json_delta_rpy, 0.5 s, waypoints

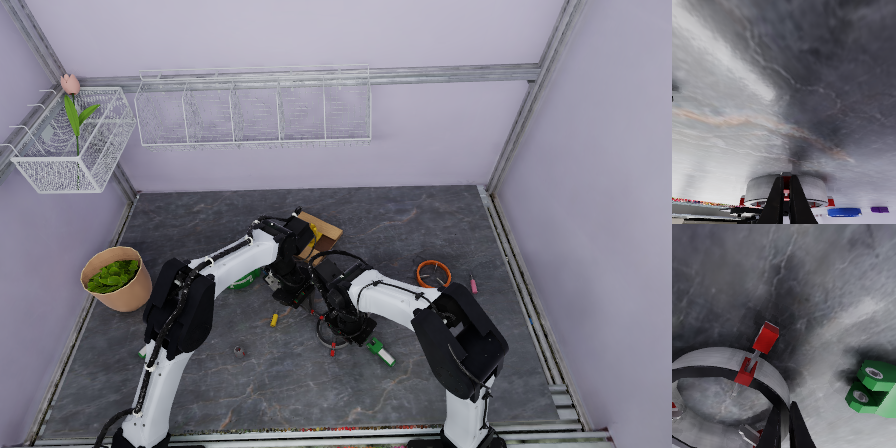R 251 -96 22, 0 0 -100, -63 -78 0, 7. L 327 3 27, -25 -33 -91, 79 -61 1, 7. Camera -106 -60 888, 63 -1 -78, -2 -100 -1

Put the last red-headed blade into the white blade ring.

{"right": {"position": {"x": -0.2, "y": 0.1, "z": 0.1}, "rotation": {"roll": 0.0, "pitch": 0.0, "yaw": -0.1}, "grip": 0.00}, "left": {"position": {"x": -6.9, "y": -8.2, "z": -0.5}, "rotation": {"roll": -0.5, "pitch": 0.1, "yaw": 0.1}, "grip": 0.00}}
